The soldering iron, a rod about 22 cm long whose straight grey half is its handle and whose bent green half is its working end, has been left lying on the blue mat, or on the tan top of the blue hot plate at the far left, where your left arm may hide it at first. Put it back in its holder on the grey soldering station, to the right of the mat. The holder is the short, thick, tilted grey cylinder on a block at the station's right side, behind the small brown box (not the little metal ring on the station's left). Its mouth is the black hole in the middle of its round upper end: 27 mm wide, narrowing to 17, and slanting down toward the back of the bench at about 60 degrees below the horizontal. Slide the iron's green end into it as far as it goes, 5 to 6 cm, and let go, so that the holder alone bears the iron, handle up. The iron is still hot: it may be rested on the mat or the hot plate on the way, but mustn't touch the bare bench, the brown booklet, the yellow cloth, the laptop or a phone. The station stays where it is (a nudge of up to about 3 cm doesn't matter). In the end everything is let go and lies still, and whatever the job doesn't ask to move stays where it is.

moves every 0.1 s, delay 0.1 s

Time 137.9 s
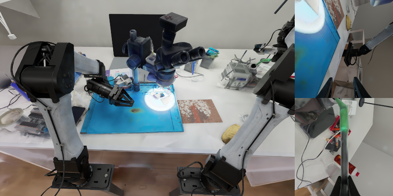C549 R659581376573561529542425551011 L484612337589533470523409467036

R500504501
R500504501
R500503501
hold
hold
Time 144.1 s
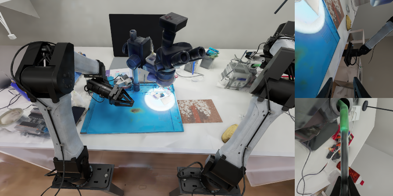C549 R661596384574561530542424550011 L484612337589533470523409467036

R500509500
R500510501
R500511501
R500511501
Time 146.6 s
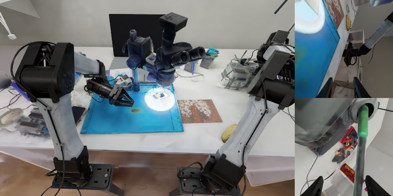C549 R661605385572564526544428554069 L484612337589533470523409467036

R481471494504500499500
R467467488
R458464486
R453466483
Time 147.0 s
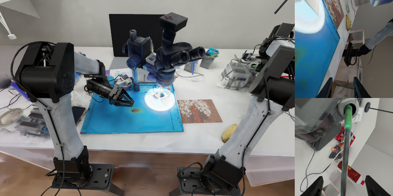C549 R656595383574561530542425551069 L484612337589533470523409467036

R453469480
R469485483497502502500
R484502487495503502500
R497514492494503503500
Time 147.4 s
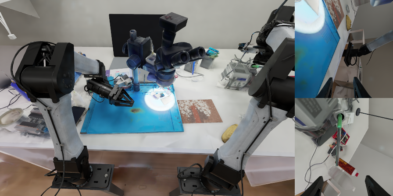C549 R642581380574558534539422548069 L484612337589533470523409467036

R500521494493502503500
R501519495494502503500
R500518497495502502500
R500517498495502502500
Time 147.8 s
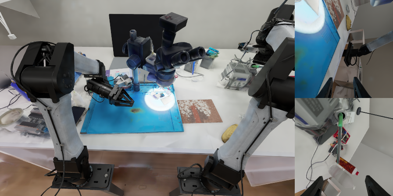C549 R641581379574559532540423549069 L484612337589533470523409466036

R501516499496501502500
R502513500497500502500
R501509501
R500504502
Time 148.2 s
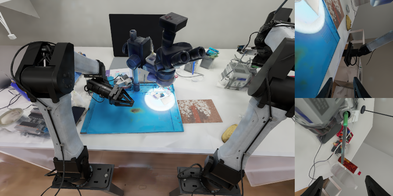C549 R641584378574561529542425551069 L484612337589533470523409467036

hold
hold
hold
hold
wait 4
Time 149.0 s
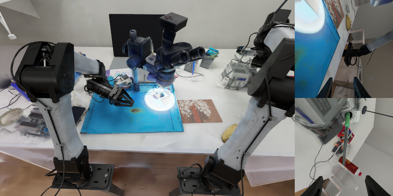C549 R641585378573562529542426552069 L484612337589533470523409467036

hold
hold
hold
hold
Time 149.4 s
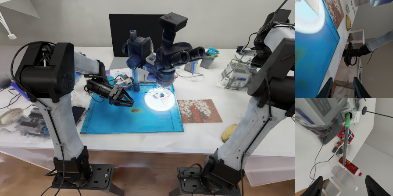C549 R641585378573562529542426552069 L484612337589533470523409466036

hold
hold
hold
hold
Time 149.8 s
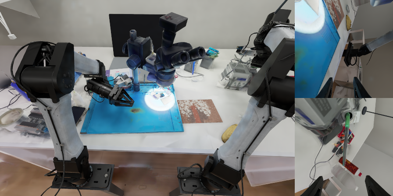C549 R641585378573562529542426552069 L484612337589533470523409467036

done
